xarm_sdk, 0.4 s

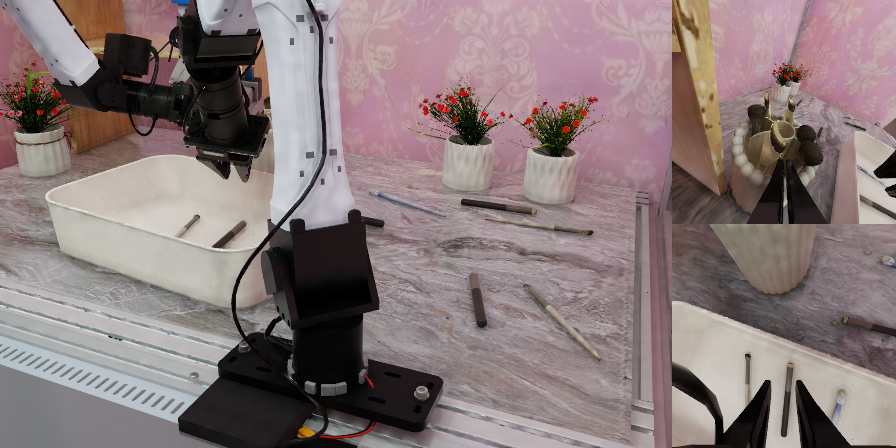R 302 -21 91, 48 20 -86, 23 -97 -10, 26. L 468 96 132, 42 -89 -16, -84 -45 30, 4. Camera -438 -509 378, 84 38 -39, 41 -91 0
right.set_servo_cartesian([302.3, -21.4, 90.9, -173.7, -30.5, 9.9])
right.set_gripper_position(239)
left.set_servo_cartesian([467.9, 95.6, 131.8, 118.0, -70.1, -1.6])
left.set_gripper_position(36)

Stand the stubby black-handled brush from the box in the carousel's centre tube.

right.set_servo_cartesian([299.0, -26.1, 58.4, -178.8, -26.6, 6.5])
right.set_gripper_position(233)
left.set_servo_cartesian([465.6, 96.2, 118.1, 119.0, -67.2, -2.5])
left.set_gripper_position(44)
